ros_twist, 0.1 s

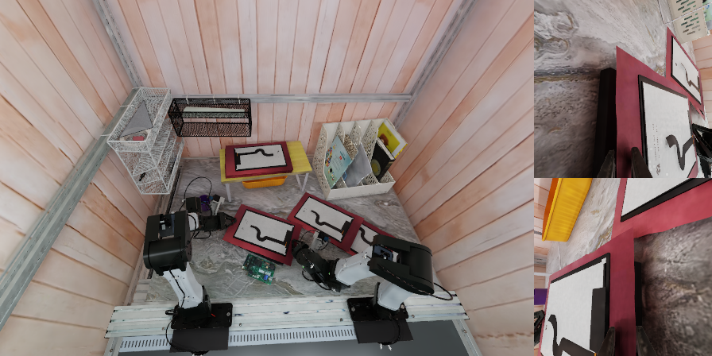R 240 -41 36, 81 30 -50, -26 -58 -77, 16. L 342 217 47, 33 -79 -52, -24 -60 76, 13. Camera -104 103 896, 62 -4 -78, -4 -100 2

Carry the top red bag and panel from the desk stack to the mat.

right_twist: {linear: {x: 0.000, y: 0.000, z: 0.000}, angular: {x: 0.00, y: -0.01, z: 0.04}}
right_gripper: {position: 0.014}
left_twist: {linear: {x: 0.000, y: 0.000, z: 0.000}, angular: {x: 0.00, y: 0.00, z: -0.02}}
left_gripper: {position: 0.010}
